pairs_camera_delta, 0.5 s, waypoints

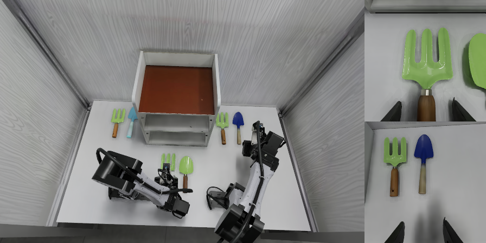R 311 106 913, 3 -17 99, 100 8 -2, 46. L -73 270 946, 1 -26 97, 100 4 0, 60. Camera 976, 2 -50 -87

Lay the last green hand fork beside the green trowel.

R: position x=+0 y=+0 z=+0 grip=-1 | L: position x=+1 y=-2 z=+1 rotation rx=+0.7 ry=-0.8 rz=+0.4 grip=+4
